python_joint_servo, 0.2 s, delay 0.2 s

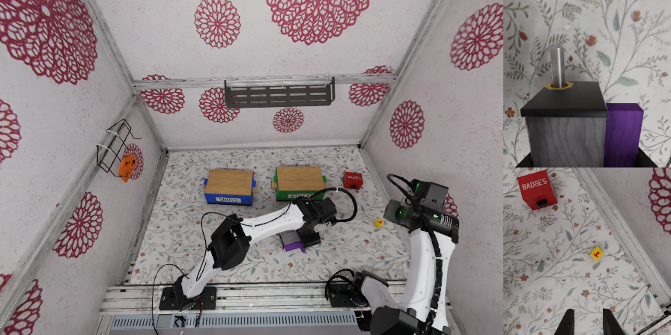R joints -31 55 64 -65 -1 0, 206 -424 229, 50 -28 -82, -50 -86 -1, 24. L joints -65 130 116 -65 2 9, 191 -143 82, 5 -19 -98, -97 -25 0, 64. Camera -115 52 888, 64 1 -77, -2 -100 -3
right.servo_j([-0.533, 0.965, 1.111, -1.136, -0.012, 0.005])
right.gripper.move(0.024)
left.servo_j([-1.140, 2.272, 2.027, -1.127, 0.042, 0.152])
left.gripper.move(0.064)

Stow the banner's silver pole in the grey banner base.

left.servo_j([-1.139, 2.280, 2.033, -1.189, 0.035, 0.153])
left.gripper.move(0.022)
